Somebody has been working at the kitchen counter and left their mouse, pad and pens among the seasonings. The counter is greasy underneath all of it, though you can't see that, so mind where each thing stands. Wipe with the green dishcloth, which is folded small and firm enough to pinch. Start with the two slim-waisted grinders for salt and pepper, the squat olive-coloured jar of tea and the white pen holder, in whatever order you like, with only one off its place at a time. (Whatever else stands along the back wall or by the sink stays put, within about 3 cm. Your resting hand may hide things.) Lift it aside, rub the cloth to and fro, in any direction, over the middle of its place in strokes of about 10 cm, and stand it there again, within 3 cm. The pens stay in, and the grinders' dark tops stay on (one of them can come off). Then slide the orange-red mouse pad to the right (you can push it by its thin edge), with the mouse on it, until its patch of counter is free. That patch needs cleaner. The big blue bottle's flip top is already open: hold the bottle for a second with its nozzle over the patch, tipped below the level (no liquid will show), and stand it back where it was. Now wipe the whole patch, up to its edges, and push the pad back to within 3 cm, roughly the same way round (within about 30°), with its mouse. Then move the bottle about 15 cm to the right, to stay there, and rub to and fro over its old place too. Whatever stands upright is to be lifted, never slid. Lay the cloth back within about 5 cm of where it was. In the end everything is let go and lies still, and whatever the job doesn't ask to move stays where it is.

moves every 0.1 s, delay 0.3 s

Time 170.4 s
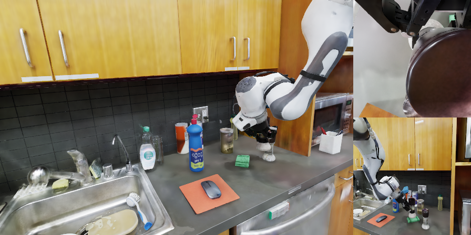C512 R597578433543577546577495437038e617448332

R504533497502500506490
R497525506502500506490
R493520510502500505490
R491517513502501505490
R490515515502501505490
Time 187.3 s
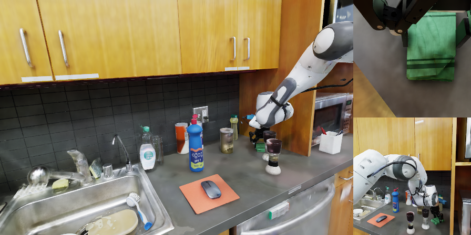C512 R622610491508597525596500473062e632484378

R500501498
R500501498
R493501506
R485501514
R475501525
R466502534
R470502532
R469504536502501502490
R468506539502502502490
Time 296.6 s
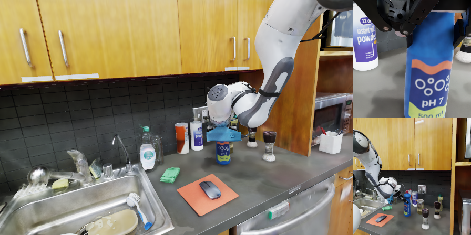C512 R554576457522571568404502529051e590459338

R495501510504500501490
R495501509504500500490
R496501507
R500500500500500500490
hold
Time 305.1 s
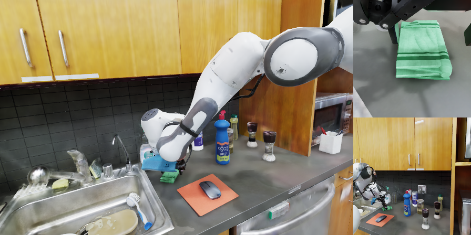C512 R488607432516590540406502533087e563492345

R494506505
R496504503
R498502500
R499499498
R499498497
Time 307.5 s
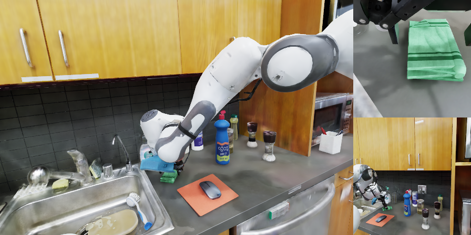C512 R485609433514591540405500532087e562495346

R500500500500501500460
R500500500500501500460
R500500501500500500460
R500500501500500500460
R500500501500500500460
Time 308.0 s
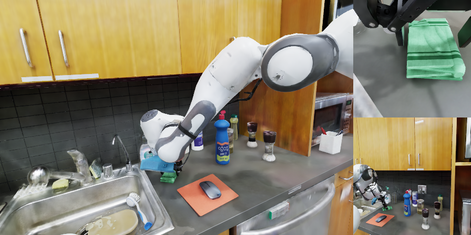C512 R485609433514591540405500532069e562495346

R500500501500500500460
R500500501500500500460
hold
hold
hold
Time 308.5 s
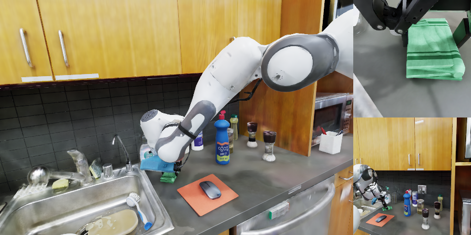C512 R485609433514591540405500533062e563494346

hold
R500493501
R500485500
R502478501
R503472501
R515478503500496500490
R526486504499493500490
R543495508499489500490
R552500512500486501490
R551502511501486501490
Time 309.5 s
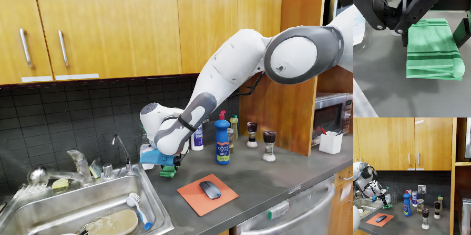C512 R486602435514591540405500532062e565490346

R545503508502488501490
R529509502502491501490
R514516498502494500490
R505518497502495500490
R499518499503496501490
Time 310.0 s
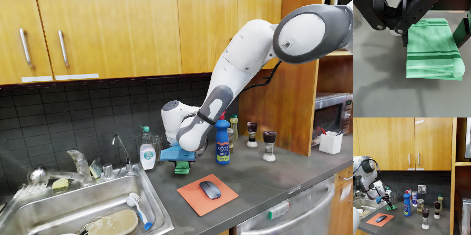C512 R502603439509592539402501521062e571482348

R496513502503496501490
R495509504503497501490
R495505505503497501490
R495504506504498501490
R495504506504498501490
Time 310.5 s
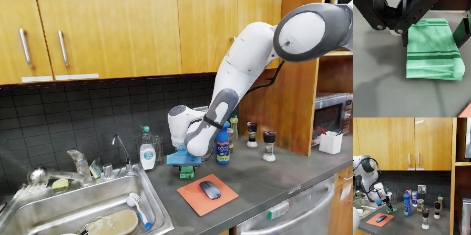C512 R506608437508592538402501518062e572481349

R495504506504498501490
R496503505503499501490
R498503504
R498502502
R499502502
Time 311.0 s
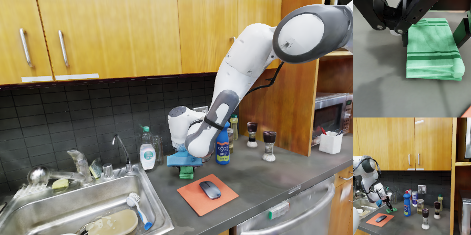C512 R505609437507592539401501516062e572482349

R499502501
R499502501
R499502501
R499502501
R509502506
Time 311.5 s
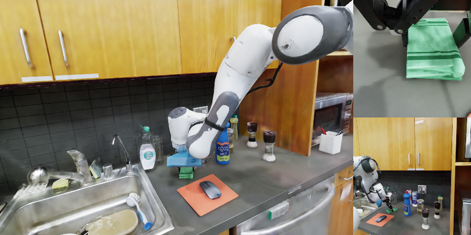C512 R505609438507591541401500516062e572482349

R520502511
R533502517
R544502520
R542503516
R546502513497499499490
R549499511497498498490
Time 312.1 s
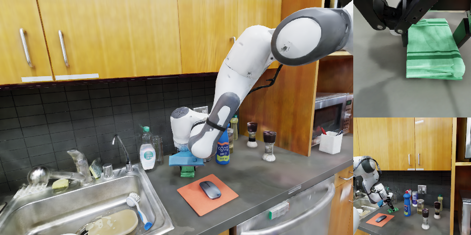C512 R508609442506590543401499517062e572482350

R545497506497498498490
R545498506496498498490
R544498505496498498490
R524499494496498498490
R505498484497498498490
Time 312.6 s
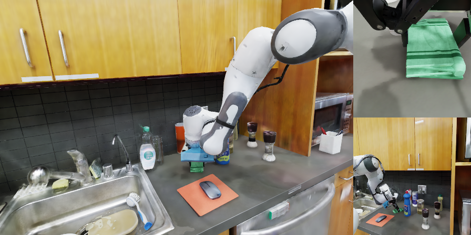C512 R520609451506590544402498518062e576481353

R484498473497497498490
R471498466497498498490
R471498466497499498490
R468496467497500498490
R467494470497501498490
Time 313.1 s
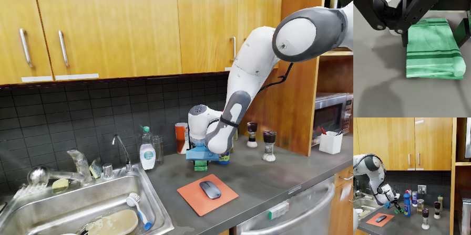C512 R523609451505590544401498516062e577480354

R472493477497501498490
R471494480498502498490
R472496481498502498490e489506490
R490499492498502499490
R509501502497502499490
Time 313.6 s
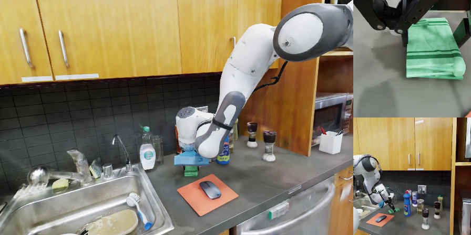C512 R510609441505590543401499514062e574481350

R530500515498502498490
R543500521497502498490
R542499518497501499490
R545498516496500499490
R548499513496499499490
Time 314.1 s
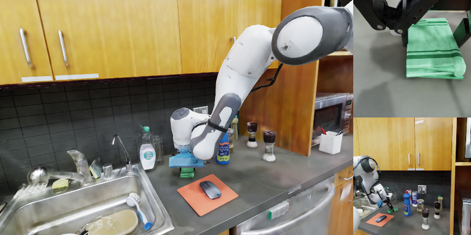C512 R508609441506590544401499515062e572482349

R547499510496499499490e519485508
R556499514496498499490
R556497513496498499490
R530497497495498499490
R505498483495498498490
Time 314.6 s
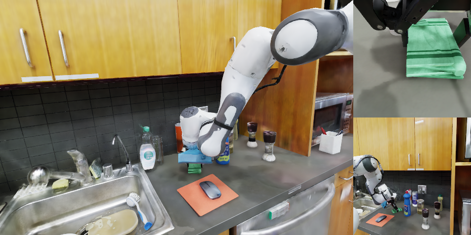C512 R518609449506589545401498517062e574481352

R482495471496498498490
R468495464496498498490
R469495465496500498490
R467496467496501498490
R466497471497502499490
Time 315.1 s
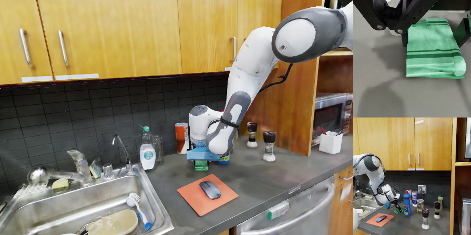C512 R523609451505589544401498515062e577480353

R471496477497502499490
R471497479497502499490
R471497480497503499490
R490498491497503499490
R509499501497503499490
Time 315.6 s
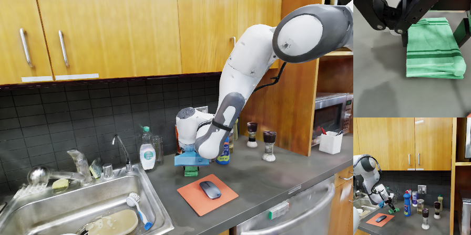C512 R510609441505590544401499513062e573481349

R530500512497502498490
R543500519497502498490
R543500517496501499490
R546501516496500499490
R549499514496499499490
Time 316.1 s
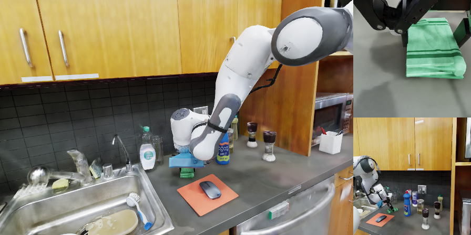C512 R507609441506589544401499515062e571482348

R545498509496499499490
R545496507496498498490
R545495506496498498490e519483505
R528495496496498498490
R510496486496498499490
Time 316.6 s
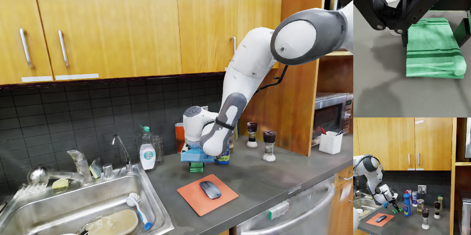C512 R520609450506589545402498517062e575481352

R486497473496498499490
R471497465496498499490
R470497466496499499490
R470497469496501499490
R474499474496502499490
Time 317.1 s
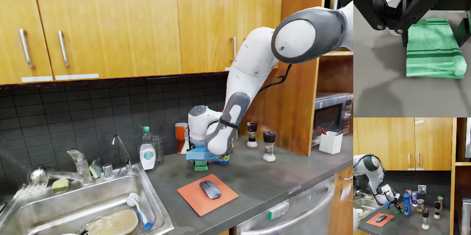C512 R523609451506589545401499516062e576480353

R476501479496502499490
R480502483497503499490
R487503487497503499490
R489502488497503499490
R490501488496502498490
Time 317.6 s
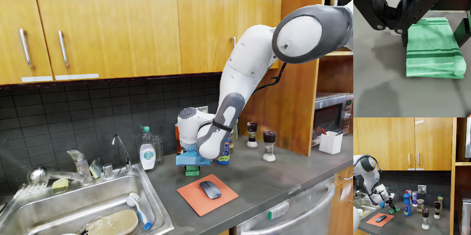C512 R512609442505590544401499513062e573481349

R491501488496502499490
R490500487496502499490
R491500487496502499490
R491501487496503499490
R491501487496503499490
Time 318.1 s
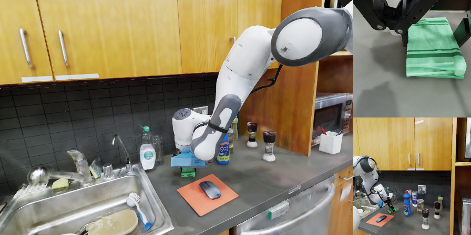C512 R507609441505589544401499514062e571482348

R494502488496503499490
R497502489496502499490
R499500490496502499490
R500501491496502499490
R500501491496502499490
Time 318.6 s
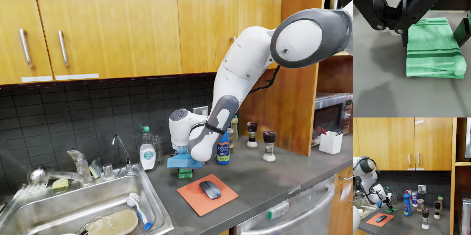C512 R504609439505589545401498514062e570483347

R500500500500500500490
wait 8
R500492500
R500484500
R504475498499498500490
R508466497498496500490
R520457492494490500490
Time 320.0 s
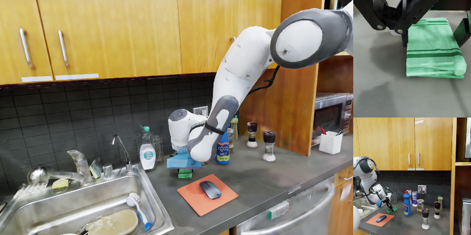C512 R504609439505589545401499514062e570483347

R532452486491484499490
R544450480487480499490
R550449475486477500490
R557447471485474500490
R561446468486472499490
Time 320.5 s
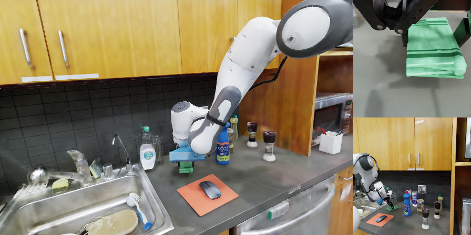C512 R506602440502591542400499506062e575477347

R566449468487472498490
R569453468489473497490
R579459468491474496490
R587463469492474496490
R595470472495476496490
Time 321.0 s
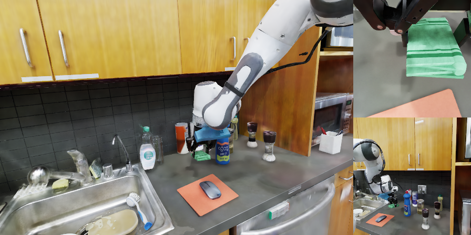C512 R524588435492596525402498478062e595462348

R600474474497478497490
R601481476500480498490
R600486477502482500490
R599493481505485502490
R597498485507487503490
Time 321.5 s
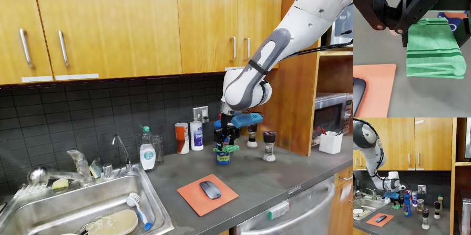C512 R554581430490598515411498453062e611452339

R588504487508490503490
R578507489508492504490
R563509491508494504490
R553509493508495504490
R546510496508496503490
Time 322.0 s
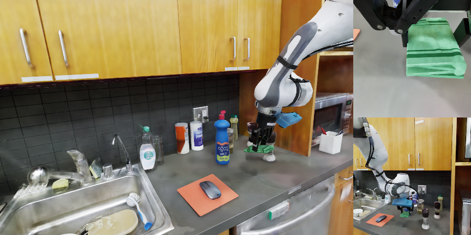C512 R586583427486598516418498442062e621447331

R542512498508497503490
R540514501508497502490
R538515502507497502490
R535515504507497501490
R532513507507498501490
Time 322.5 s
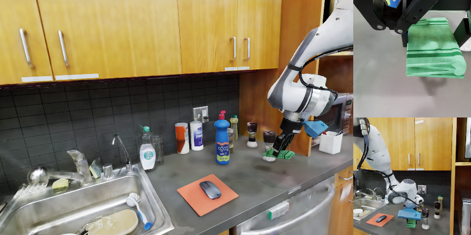C512 R607590424480595522419497441062e623447332

R530512510507498501490
R528512511506498502490
R526511511506498502490
R523511510505498503490
R518509510505498503490
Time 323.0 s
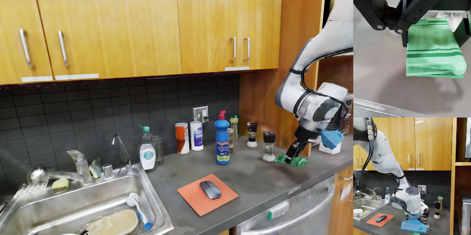C512 R621598422478593529419498442062e623450339

R513508510505498503490
R507510509504498502490
R503512508504497502490
R501513508503497502490
R500513508503497501490
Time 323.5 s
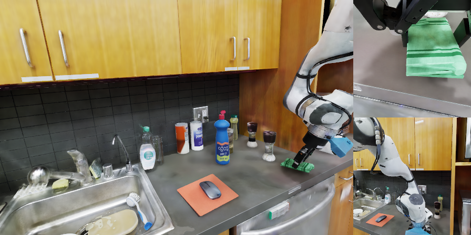C512 R629605423477592532418499443062e623453346

R501507508503497501490
R501501508503497501490
R501501505502497501490
R501501504502497501490
R501501504502497501490
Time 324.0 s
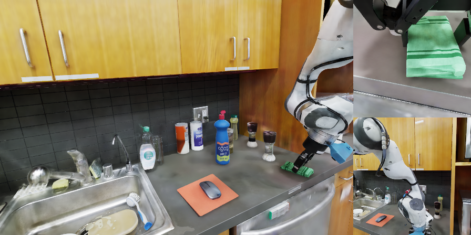C512 R629610424477592533418499443062e623456351

R501501504502497501490
R501501504502498501490
R501501504502498501490
R501501504502497501525
R501501504501497501525
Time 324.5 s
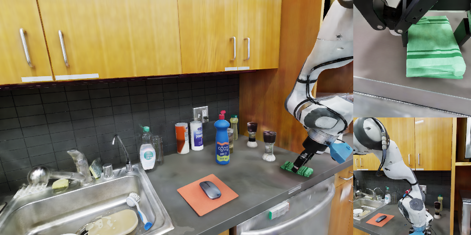C512 R629610424477591533418500443062e623456351

R501501504501497501525
R501500504502497501518
R501497504502498501509
R500495503
R499494502
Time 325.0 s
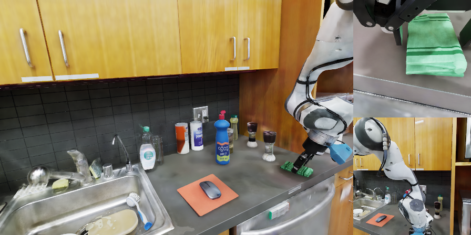C512 R629611424476591533418500442082e623457352

R497495501
R496495499
R497495499
R498496498
R500496498
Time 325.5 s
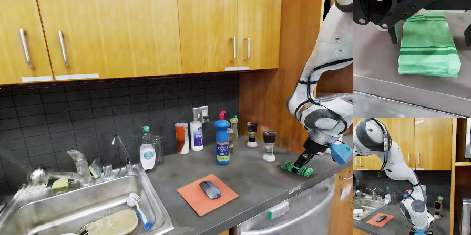C512 R630611425475591534419500441087e623457353

R501491497
R501485496
R501478496
R501473496
R501470494
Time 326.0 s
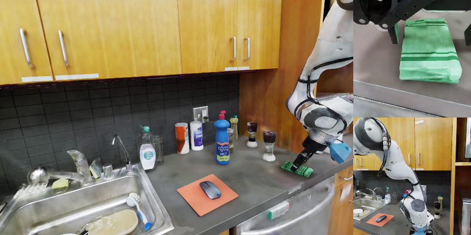C512 R629610426475590535419500441087e624456351

R502469491
R503464488
R503459485
R503450481
R503443478
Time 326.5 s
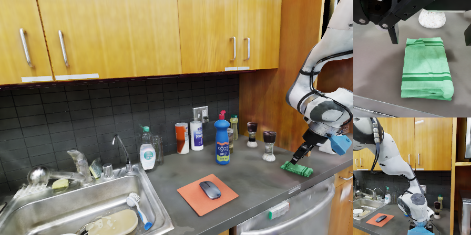C512 R628600426474590535420500441087e625451343

R502443475
R500446474
R499456473
R498465474
R497479480
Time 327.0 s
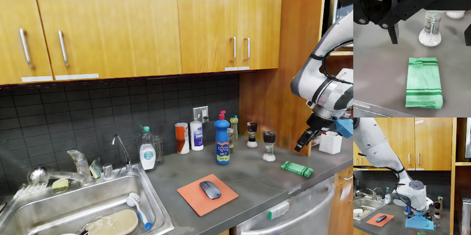C512 R630583422476591534420501440087e629445323

R497489486
R496497491
R496501495
R497502497497500500500
R497502498
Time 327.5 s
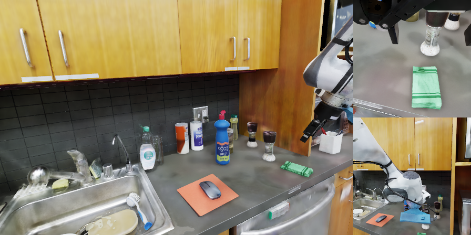C512 R630572416475590536419502441087e632444305

R498501499
hold
hold
hold
hold
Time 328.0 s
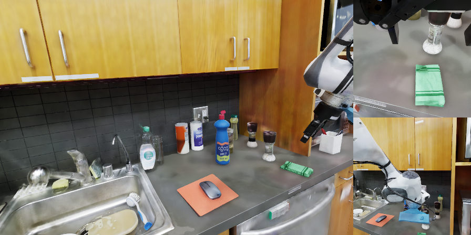C512 R629572415475591534419500441087e632444304

hold
hold
hold
hold
hold
